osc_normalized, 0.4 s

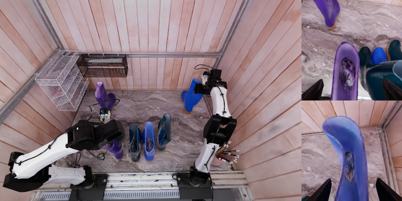R 507 -406 250, 63 4 -77, -5 -99 -9, 68. L 178 146 306, 64 0 -77, 8 -99 7, 93. Camera -125 -46 900, 64 -1 -77, -1 -100 0

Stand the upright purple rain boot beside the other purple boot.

[-0.034, -0.004, 0.073, 0.000, 0.000, 0.000, -0.46, 0.025, 0.041, -0.132, 0.005, 0.031, 0.025, -1.00]
